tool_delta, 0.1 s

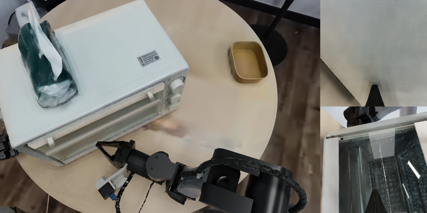R -148 602 148, -92 -1 40, 8 -99 15, 0. L -354 650 187, 87 16 47, 30 -92 -24, 0. Camera 730, 2 92 40, 100 -2 0

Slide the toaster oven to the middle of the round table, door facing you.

R500500500500500500500 L499500500500500500500
